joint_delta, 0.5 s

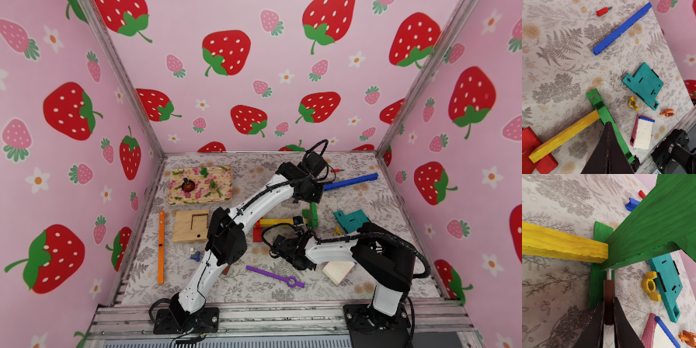R joints 59 106 50 -32 51 48, 261 -130 32, 67 -39 -63, -4 -87 50, 13. L joints -49 134 136 -62 5 -23, 359 -130 179, 26 -44 -86, -50 -82 27, 0. Camera -107 71 893, 63 -1 -78, -2 -100 0

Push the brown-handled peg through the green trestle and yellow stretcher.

R500500500500500500487 L499498491506500500500
